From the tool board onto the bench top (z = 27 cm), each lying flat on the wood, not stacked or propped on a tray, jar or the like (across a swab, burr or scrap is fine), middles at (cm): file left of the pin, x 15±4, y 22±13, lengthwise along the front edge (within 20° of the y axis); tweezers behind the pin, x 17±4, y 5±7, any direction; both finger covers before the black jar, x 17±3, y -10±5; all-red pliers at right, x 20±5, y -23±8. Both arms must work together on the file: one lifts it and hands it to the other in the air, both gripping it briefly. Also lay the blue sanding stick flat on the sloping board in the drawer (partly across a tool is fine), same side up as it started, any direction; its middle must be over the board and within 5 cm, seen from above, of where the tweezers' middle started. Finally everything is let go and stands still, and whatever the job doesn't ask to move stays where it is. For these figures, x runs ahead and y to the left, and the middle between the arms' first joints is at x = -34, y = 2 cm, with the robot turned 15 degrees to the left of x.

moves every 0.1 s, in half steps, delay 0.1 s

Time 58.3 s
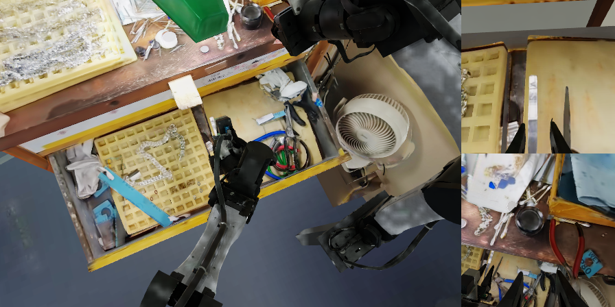C572 R525609346466574558582492557033 L497677317472551581595501532023

L492508500
L492510498
L492510498
L492510498
L492510498
L492510498
L492510498498498501477
L492510498498498501477
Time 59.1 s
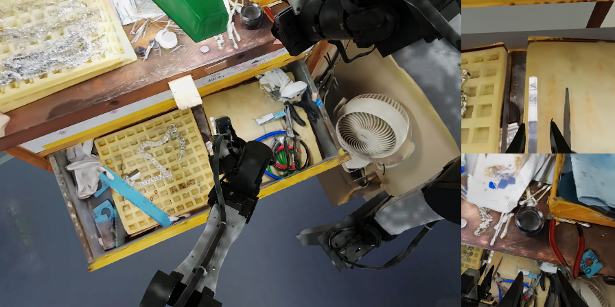C572 R525609346466574558582492557033 L496677317471551581594501534010

L501510496498500499491
L501510496498500499491
L501510496498500499491
L501508496
L501508496
L501510496
L501508496
L501506496
L501500498
L502490499502500499491
L502478501
L508470486
L514460473
L520452460
L526442447
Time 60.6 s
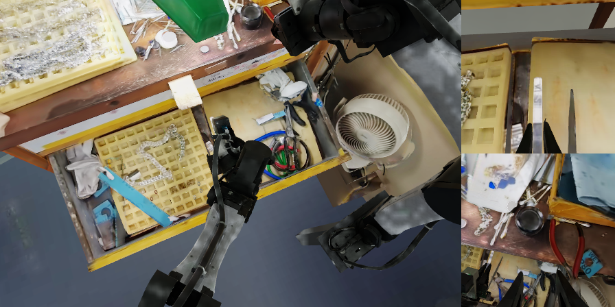C572 R525609346466574558582492557033 L495677316470552580594502534010

L525440459507500496491
L525440472512500495491
L524438482514500494491
L523438486514500496491
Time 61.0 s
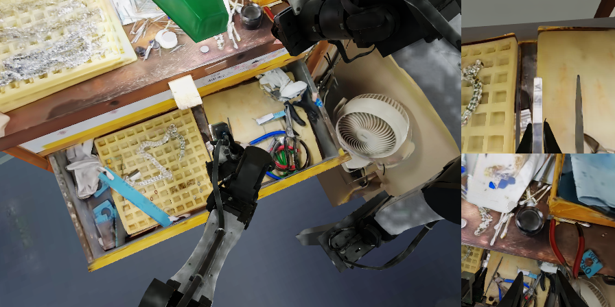C572 R525609346466574558582492557033 L495678312470554579594503534010

L525436486512500495491
L524436488512500495491
L521438492514500496491
L511448497512498495491
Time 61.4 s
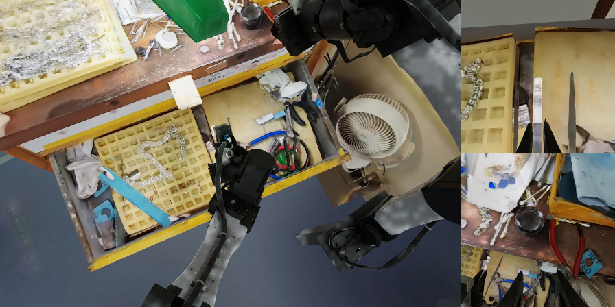C572 R525609346466574558582492557033 L498674310471553580594502533010

L502470501507498498491
L498490501
hold
hold
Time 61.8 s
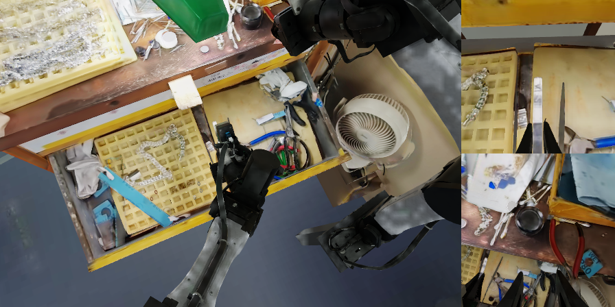C572 R525609346466574558582492557033 L498670310471550581594499534010

hold
R501500490500502500500 L505480483499506502491
R502498480498504501500 L508458467499512502491
R500500471 L508432459501516502491
R503500463498506501500 L510418459501520504491
R505498462499510502500 L507424461498520506491
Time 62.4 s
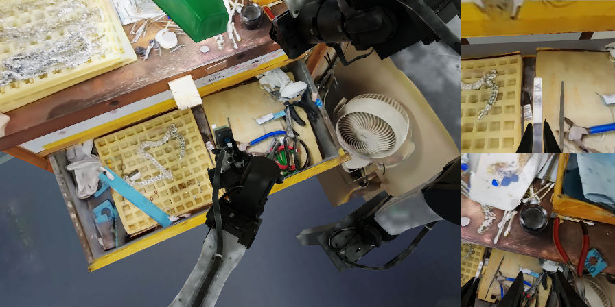C572 R524610344466575556581493558033 L498660305474548583595499530010

R506504460499512504500 L504432464496522507491
R504512457499514504500 L502436465496522507491
R502518459499516504500 L501436467496522507491
R495524459498518506495 L498432472496522507491
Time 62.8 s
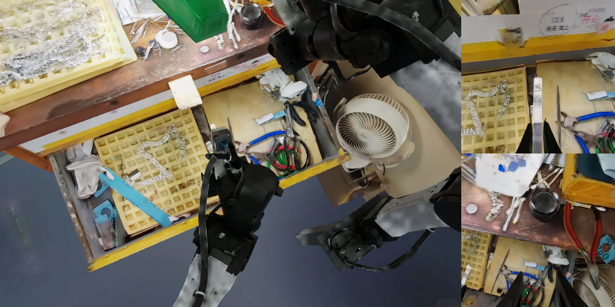C572 R523613337468577556583494556033 L496647298479548585597501523010

R495530461500518506495 L494430477496522507491
R494532463500518506500 L491430483496522507491
R494538463500520506500 L485422495496524505491
R492542464500520506500 L478412510499522504491
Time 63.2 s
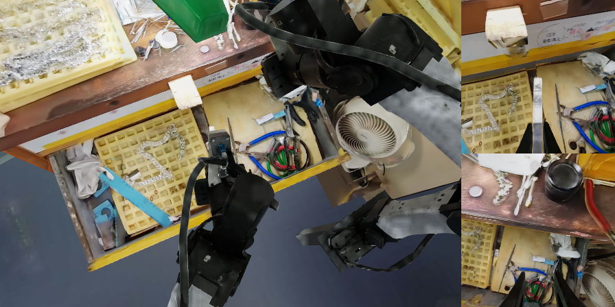C572 R521620331470578555586496551029 L494637293485550585599505514010

R491544466498520506500 L476404518501522502491
R491546468498520506500 L474410526503524503491
R490548470500520506500 L469416535501526502491
R490548472500520506500 L467424540499526504491
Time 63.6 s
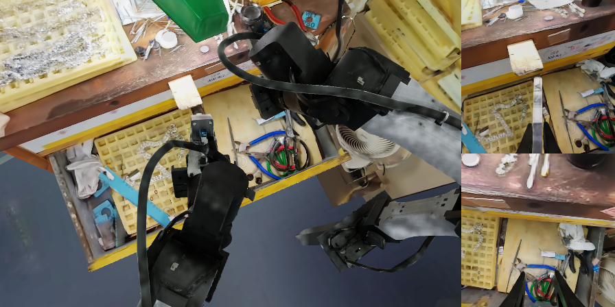C572 R517629326473579555588498547029 L488625295490550586599506509010

R489552474500520506500 L468434551499526504491
R488554476500520506500 L469452562497528503491
R488558478500520506500 L469478570494528507491
R485562479501520504500 L469500576490528505491
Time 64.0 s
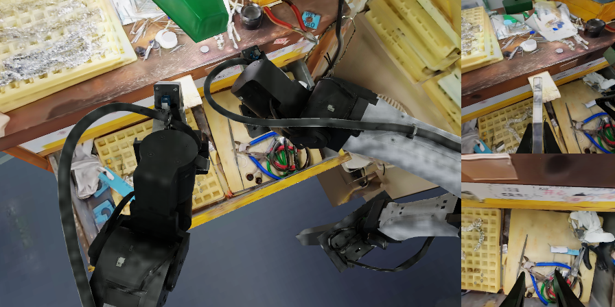C572 R514640320474579555591501541029 L477611303495549587600507501010

R484570483499522504500 L472504581490530505491
R486574485498520501500 L475504578493528504491
R484584489496520499500 L478510575494528505491
R484586489498520501500 L481514572494526505491
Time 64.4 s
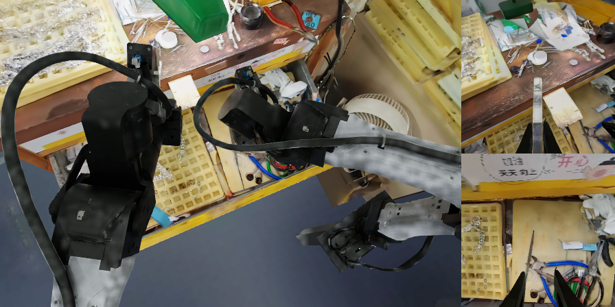C572 R510651317476580555594504535029 L469609314501553585599509493010

R486580492498520499500 L485518564494524505491
R490576497498518499500 L492528556495524503491
R491564503500518500500 L497534547495522503491
R496558505500516500500 L501536540495520503491
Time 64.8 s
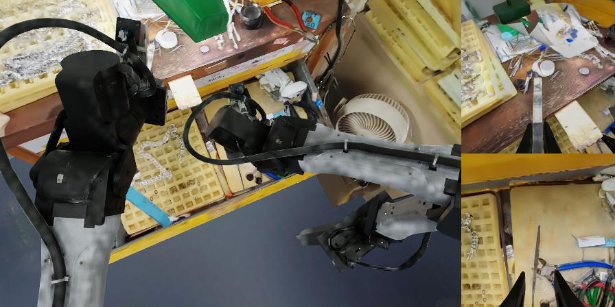C572 R506662317479581555596506528029 L466611321507555584598510486010

R499550504501512498500 L502534536495516503491
R500540506501510498500 L504534530496514501491
R502534509501508496500 L503532526496510499491
R503530511501506496500 L502532521498508499491
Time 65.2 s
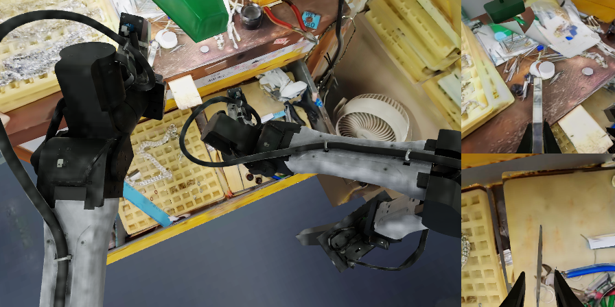C572 R505668317480581555597507524029 L466613324509556582598511481010

R507528512501506496500 L502530521498508499491
R507526512501506498500 L502536521496508499491
R509528513501506496500 L503544520494506500491
R508530515501506496500 L502546521494506500491
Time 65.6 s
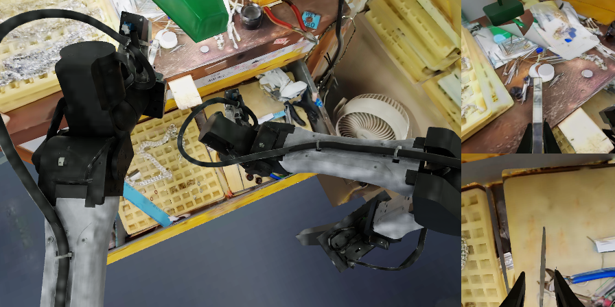C572 R503670318480581555597507524029 L466613325510554583598511481010

R509526511501506496500 L500546521494506500491
R512520508501504496500 L501548519494506500491
R513516506 L501546517494506500491
R513514506501504496500 L500546515492506500491
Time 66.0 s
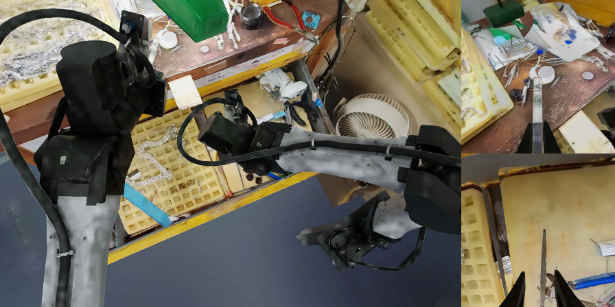C572 R503672319480581555597507524029 L466613326510554584598511481010

R513512506 L500540515492506500491
R510512507 L500540515494506500491
R508510507 L500534513494506500491
R507506504 L500518506
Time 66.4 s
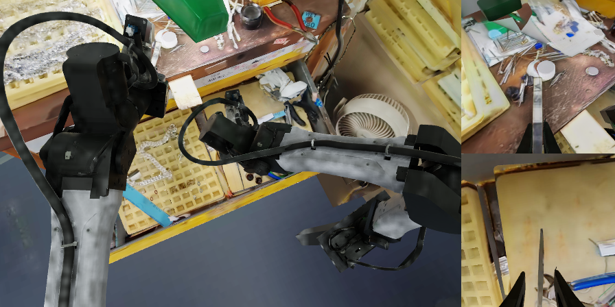C572 R504673319481581555597507523029 L466618327511556582597511479010

R505504504 L501504502
L502496501
L502496501
L500496500
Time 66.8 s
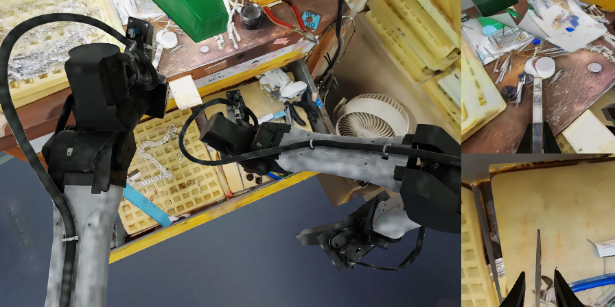C572 R505673320483581556597506522029 L466619327513557581597510478010

L500496500
hold
L500496500
L500496500
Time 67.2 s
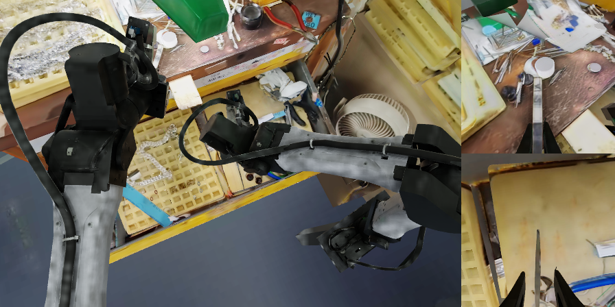C572 R505673320483581556597506522029 L466619327513557581597510478010

hold
hold
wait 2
R497506503 L500498500500498500516
R495512509 L500498500500498500516
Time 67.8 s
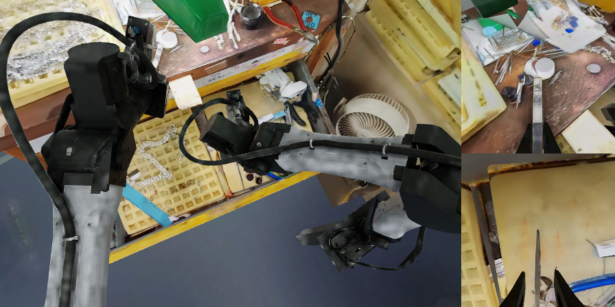C572 R504674320482581556597506522029 L466618327513557581597510478013

R497518512 L500498500500498500512
R497520512
R496518507499496496500 L498500499
R496518505499494496500 L499496498
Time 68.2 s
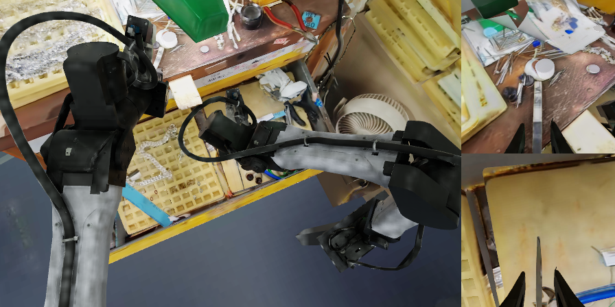C572 R504676322483581557598506520029 L466618327513557581597510478024

R495510503499494498500 L498490493
R498504501501494498500 L497486489
R498502499499494498500 L497480482
L497470474504500499500
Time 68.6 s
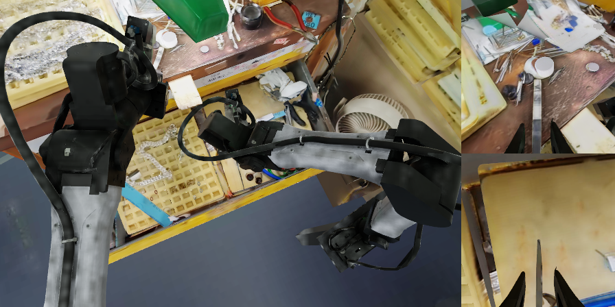C572 R504678323483581557598506521029 L466618326513558580597510477024

L496462463
L495454455506500500500
L492448456508500500500
L491450460510500501500
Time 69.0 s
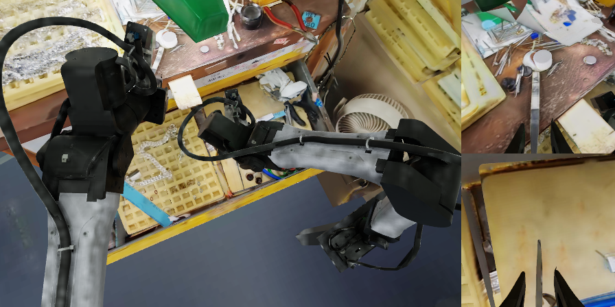C572 R503678323483581557598505522029 L466617323513558580597510477024

L492460464508500500500
L493470467
L493472467
L495470467
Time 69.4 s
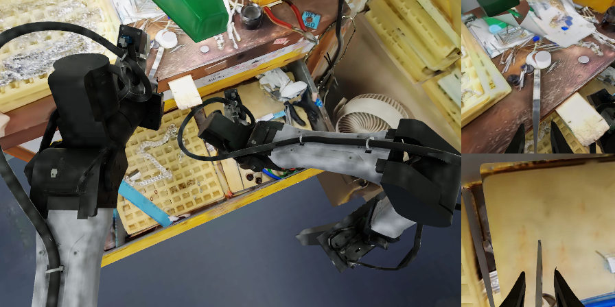C572 R503677323483581557597505522029 L465615320512557581597510478024

L495466467506500500500
L494464469506500500500
L495468476506500500500
L495474480
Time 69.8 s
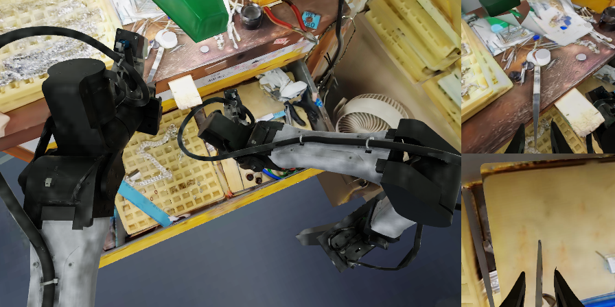C572 R503677323483581557597505522029 L465613317512557581597510478024

L497480480
L497482482
L497478482
L497474482506500500500
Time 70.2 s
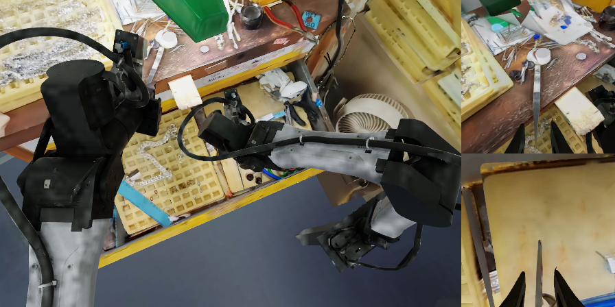C572 R503677323483581557597505522029 L465613317512557581597510478024

L498476485
L498484491
hold
L499508502
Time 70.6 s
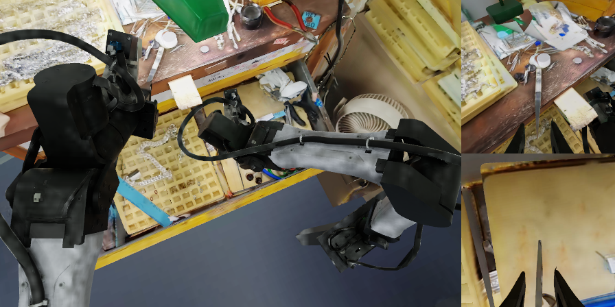C572 R503677323483581557597505523029 L464609315512554583597511479024

L501510502
L501508502
L501506502
L502504501
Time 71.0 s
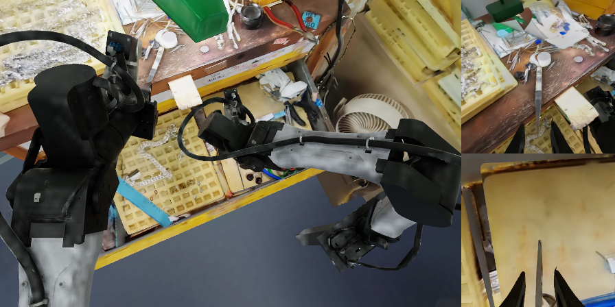C572 R503677323483581557597505523029 L464610315512555583597511479024

L502502501
L501502502
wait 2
R499504498498500501471 L501500496499500498500
R501504498498500501470 L501500490
R504502499501500498491 L501498482498498493500
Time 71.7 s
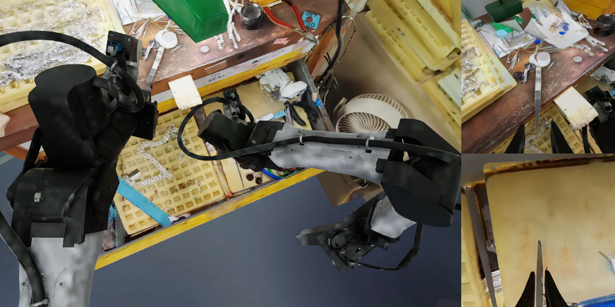C572 R503678323482581556597506523008 L464610315513555583597510478024

R504502499501500498492 L502496473499496489500
R504502499501500498492 L503484463500494485500
R504502499501500498492 L502474457501492482500
R504498499 L507478448500488477500
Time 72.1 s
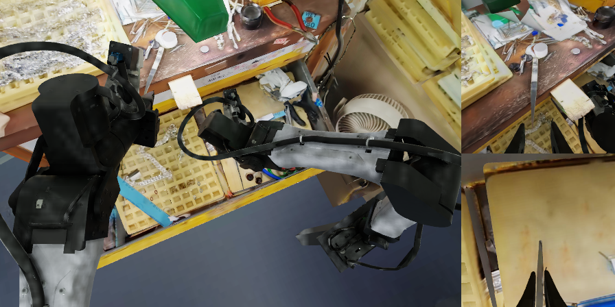C572 R503678323482581556597506523008 L465612310514557581598506479024

R502492501502500501492 L511486443500488473500
R499476502503500505492 L517496436498486470500
R498458501505500510492 L520502433497486468500
R495430496511496520492 L523506430496484465509
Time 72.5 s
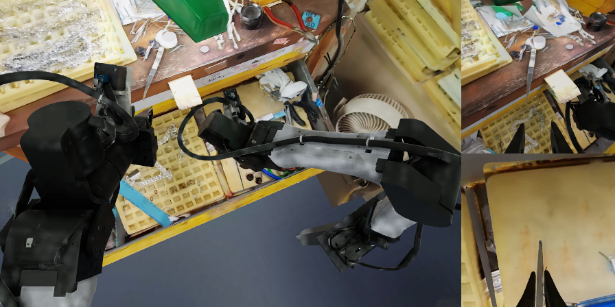C572 R503678323482581556597506523008 L465612301515556582599494486024

R490404491514490529492 L531510430496486463509
R477382481518480539492 L539514432496486463509
R467378470517474541492 L539518432496486463505
R470404466511476533492 L532516447496488470500
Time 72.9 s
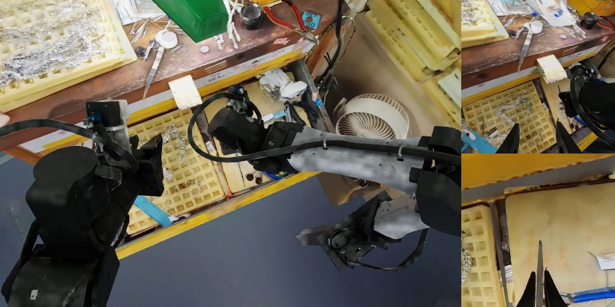C572 R503665322468573560594518529008 L470615290519554582597478492038

R467414457506470529492 L530520446494486469505
R459416442504462528492 L534526441493484467505
R462424445503464526492 L529522452493486473500
R455422439501460525492 L529522450496484472505
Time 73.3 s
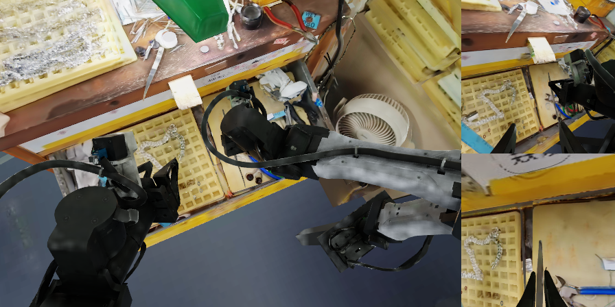C572 R500656318452567556587528541008 L475619280523553581593464497042

R453426432496456526492 L530528446494482469505
R457434439498462522492 L524528453493484475500
R452428436497458524492 L526528455494482471506
R444422429496452526492 L530534455495480467506
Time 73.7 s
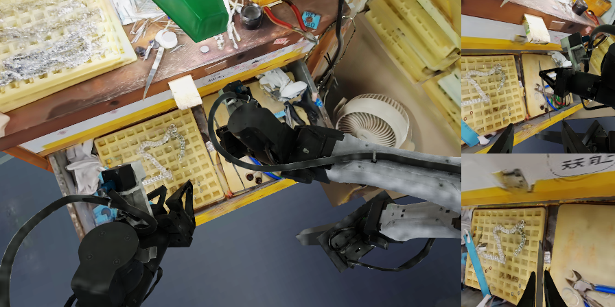C572 R496652312441566546578534552008 L480622273526551582588453502050

R451426440497460524492 L524532461493484473500
R443410437498456529492 L523532465492480471500
R434396433497452532492 L527536466493478467500
R426386424496446536492 L534548464490478462500
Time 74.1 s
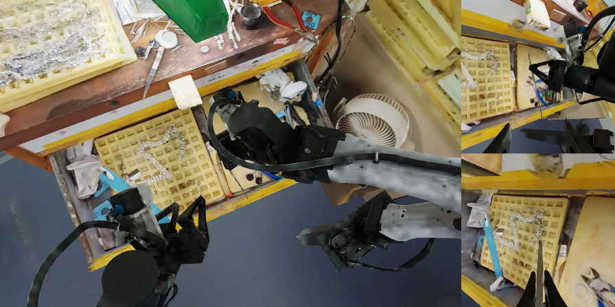C572 R491649306430565531566541563008 L486628266529549582580440508052

R430392421494444534492 L529546473490476462500
R443412433496454528492 L517534484492480471500
R450424437497458524492 L511530497491482474500
R455434441496462520492 L509524505494482477500
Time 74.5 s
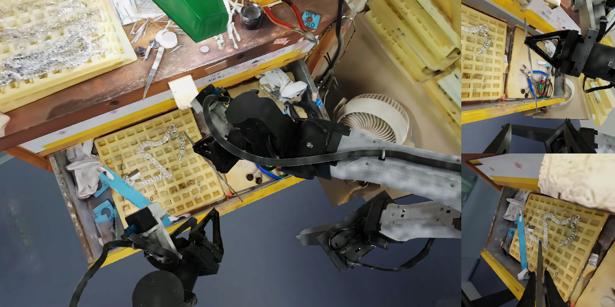C572 R484641299420558514548549572008 L491634263531547583568429515052

R456432443498464520492 L513524506493486481500
R463436449499472518492 L509528505491488487500
R470444454499476516492 L505528510492490491500
R472446460499478516492 L504526514493492494500
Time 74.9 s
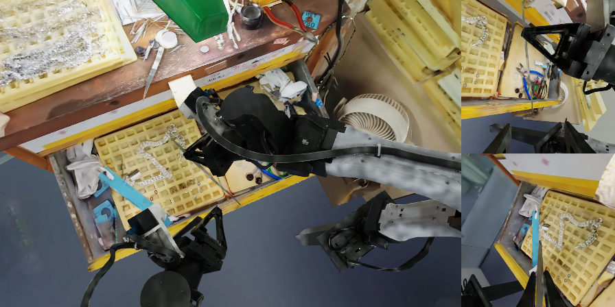C572 R480639295417555504538553576008 L493635264531545584561423518052

R473446463500480515492 L506526514495494496500
R475444465500482515492 L504526514494494498500
R475444465502482515492 L504526514494494498500
R477448466500482515492 L504524514494494498500
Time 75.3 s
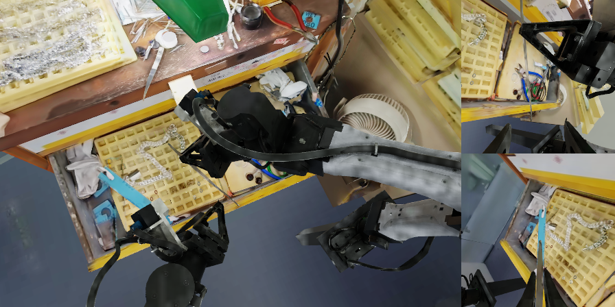C572 R479637293415553499534554577008 L494637266531545584560422519052

R477452466500484515492 L505522512494496498500
R480452469500486513492 L502516509
R481450472502488513492 L501512504
R483450474502490513492 L501508504
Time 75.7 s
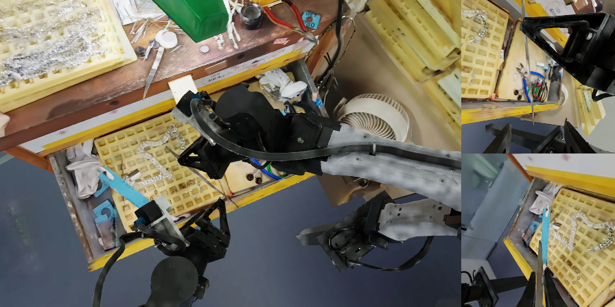C572 R478637292415553496531555577008 L494639267531546584559422521052

R483452474502490513492 L501508504
R484452477502490513492 L501508504
R484452477502490513492 L499506502
R487458481503492511492
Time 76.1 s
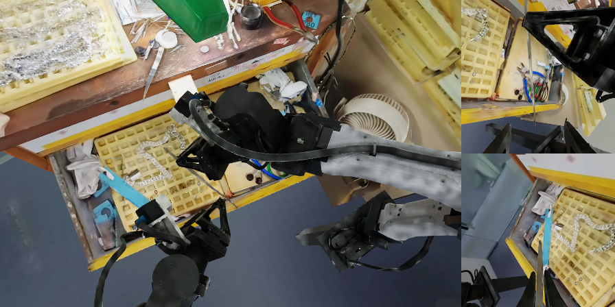C572 R477635290414551495528556578008 L494640268530546583559422522052

R493472488502494507492
R497482495
R499488498
R500492500
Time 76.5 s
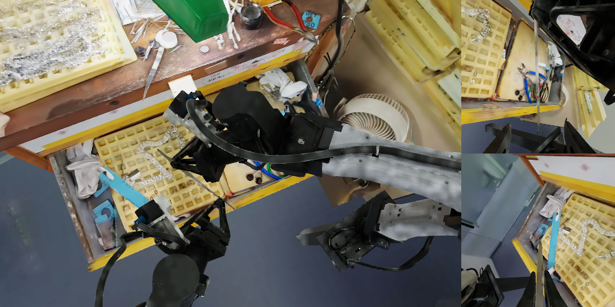C572 R476632289413549493525556579008 L494640268530546583558422523052

R502496501
R502496501
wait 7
L505506510
L508510517
L509514519
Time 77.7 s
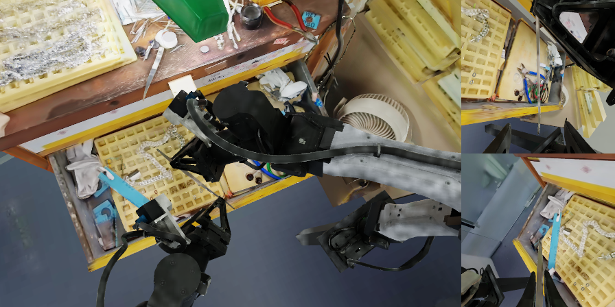C572 R476631289413548493524556579008 L495641269530547583559422523052

L508506517
L506500514
L508498515
L508496517
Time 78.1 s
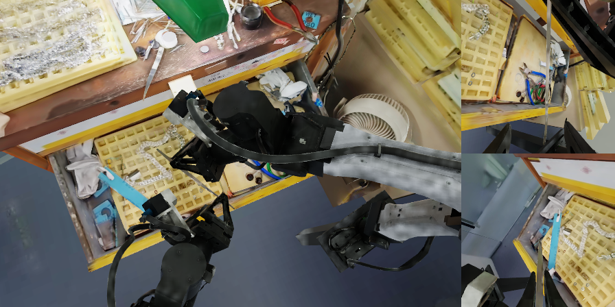C572 R476631289413548493524556579008 L496644271530548583559423524052

L507496519501502498500
L506492516
L504484514
L503480509
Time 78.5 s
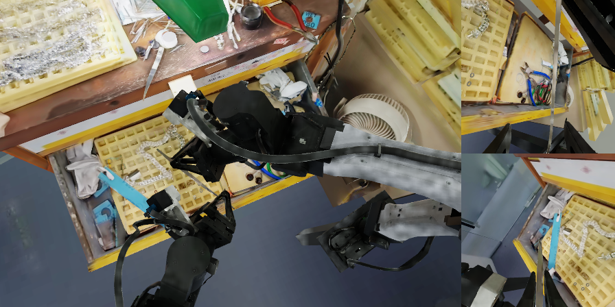C572 R476631289413548493524556579008 L496646273529549582560424525052

L502480509
L502482509
L502482509
L500486506
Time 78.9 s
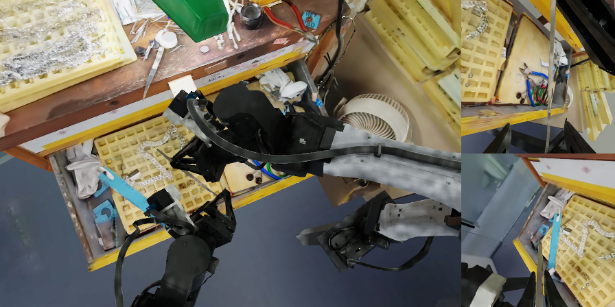C572 R476631289413548493524556579008 L497644273530548582559423524052

L501492504
hold
hold
hold
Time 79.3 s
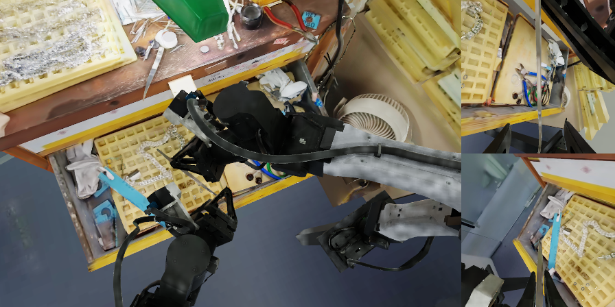C572 R476631289413548493524556579008 L497643273531547583559422523052

hold
hold
L498500499502500501460
L498500499502500501460
L498502499499500502469
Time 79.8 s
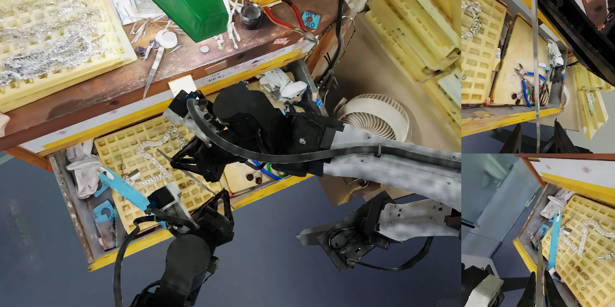C572 R476631289413548493524556579008 L497643274531546583558422522013

L499504498499500502487
hold
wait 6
R500500500500502500519
R500502500500502500519
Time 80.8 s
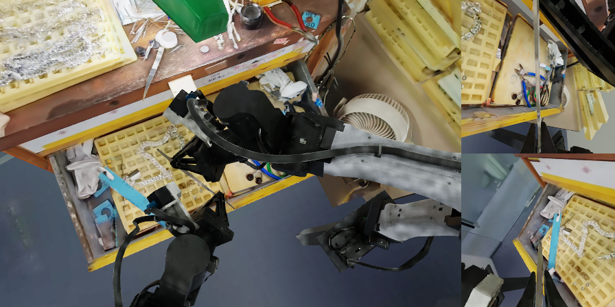C572 R476631289413548493524556579011 L497643274531547583559422522004

R500502500500502500514
L499504498
L499504498
L499504498
R508496500 L499504498
R518492501 L499504498
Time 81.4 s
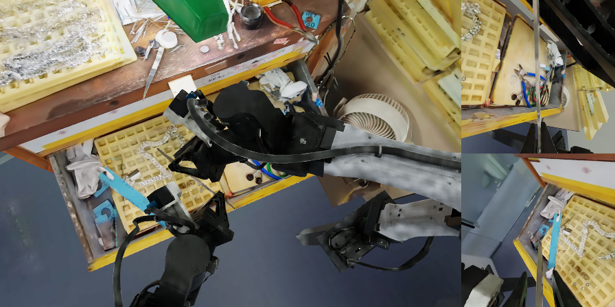C572 R476631289413548493524556579025 L497643274531547583559422522004

R533484501 L479486508497490495497
R547486503 L459470519495482490497
R548494506497502491500 L442450533496476486497
R546504507496502484500 L439420545502472480497
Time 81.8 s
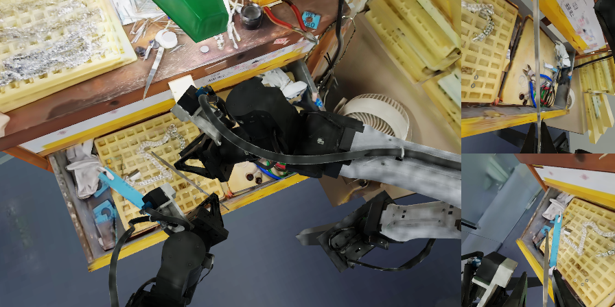C572 R482625289412548495525555579025 L492644275525551582557424530004

R538510507497502480500 L443418544502472480497
R535506510501504482500 L445428544500472479497
R538500513504508480500 L444432548500472479497
R541504518504510478500 L444440550498472479497
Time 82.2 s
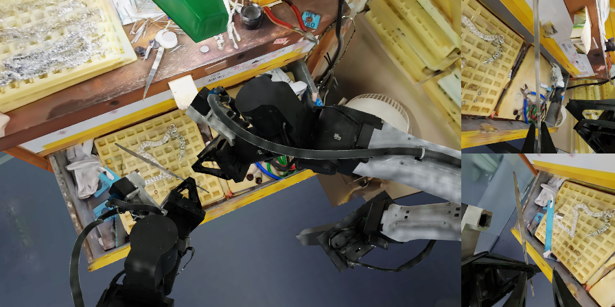C572 R489629288420560494534554577025 L481633281516550585546420538004

R537512521507512477500 L445444551495472480497
R537520523507512477500 L445442553496470478497
R536526521505512474500 L447440553498470479497
R536532521505512474500 L444440554500470479497
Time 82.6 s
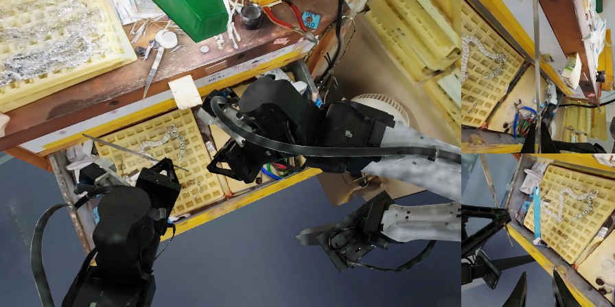C572 R496633288429571498546548575025 L472626288508552585533418547004

R533536522506512473500 L444444556497470480497
R532542520504512472500 L444448556497470480497
R532552520503514470500 L441450560499466481497
R532564520501514467500 L438452561499464481497
